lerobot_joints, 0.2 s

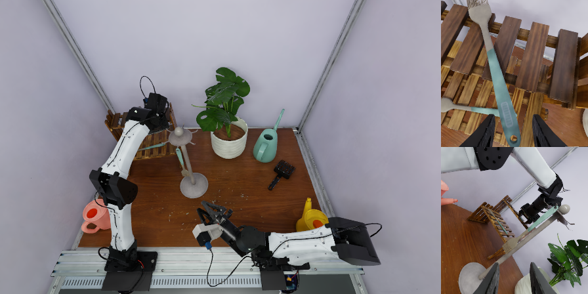R joints 85 61 18 53 36 -56, 124 4 271, 64 75 14, 42 -51 75, 34. L joints -15 121 135 -70 -25 -33, 508 238 276, 60 27 -75, 42 -91 1, 42. Camera -108 -62 892, 62 0 -78, -1 -100 -1
{"right_j1.pos": 84.7, "right_j2.pos": 60.5, "right_j3.pos": 18.3, "right_j4.pos": 53.2, "right_j5.pos": 35.7, "right_j6.pos": -55.9, "right_grip.pos": 37, "left_j1.pos": -14.9, "left_j2.pos": 120.8, "left_j3.pos": 135.2, "left_j4.pos": -70.0, "left_j5.pos": -24.9, "left_j6.pos": -33.0, "left_grip.pos": 46}

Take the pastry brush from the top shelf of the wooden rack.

{"right_j1.pos": 84.7, "right_j2.pos": 60.5, "right_j3.pos": 18.3, "right_j4.pos": 53.2, "right_j5.pos": 35.7, "right_j6.pos": -55.8, "right_grip.pos": 37, "left_j1.pos": -14.5, "left_j2.pos": 120.1, "left_j3.pos": 134.2, "left_j4.pos": -68.8, "left_j5.pos": -25.2, "left_j6.pos": -33.2, "left_grip.pos": 47}
